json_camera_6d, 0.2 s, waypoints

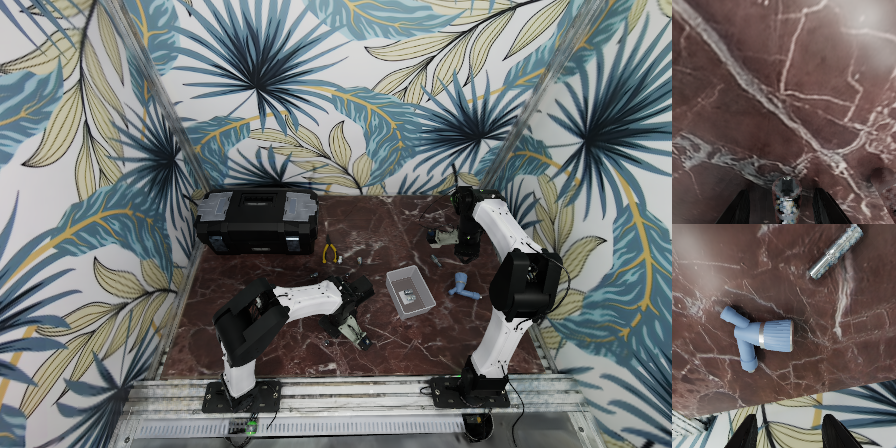R 407 100 877, 24 66 71, 33 -75 58, 38. L 6 317 862, -1 61 79, -70 56 -44, 39. Camera 896, 1 -61 -79
{"right": {"position": [0.407, 0.100, 0.877], "rotation": [-0.914, -0.096, 0.395, 0.329, -0.746, 0.579], "gripper": 0.038}, "left": {"position": [0.006, 0.317, 0.862], "rotation": [0.714, 0.558, -0.423, -0.700, 0.563, -0.440], "gripper": 0.039}}

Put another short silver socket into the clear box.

{"right": {"position": [0.407, 0.100, 0.877], "rotation": [-0.914, -0.095, 0.394, 0.327, -0.747, 0.578], "gripper": 0.038}, "left": {"position": [0.004, 0.321, 0.865], "rotation": [0.722, 0.553, -0.416, -0.692, 0.571, -0.442], "gripper": 0.039}}
